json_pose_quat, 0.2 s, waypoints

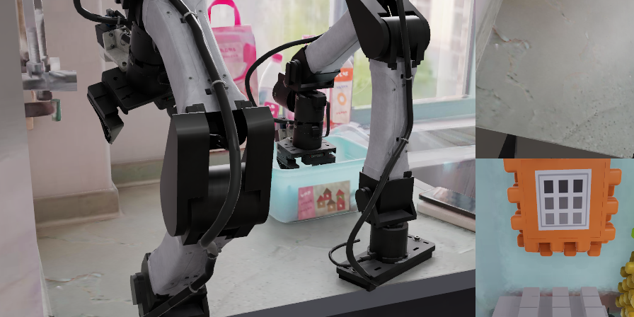R 261 -311 58, 8 -3 -100, -32 -95 0, 54. L 133 172 304, 56 -25 -79, -15 -97 20, 92. Camera -646 738 558, 69 -66 -30, -69 -72 0
{"right": {"position": [0.261, -0.311, 0.058], "rotation": [0.006, 0.986, -0.163, 0.042], "gripper": 0.054}, "left": {"position": [0.133, 0.172, 0.304], "rotation": [0.121, 0.945, -0.042, 0.303], "gripper": 0.092}}

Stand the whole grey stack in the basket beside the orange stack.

{"right": {"position": [0.261, -0.310, 0.051], "rotation": [0.003, 0.986, -0.163, 0.033], "gripper": 0.044}, "left": {"rotation": [0.120, 0.945, -0.042, 0.302]}}
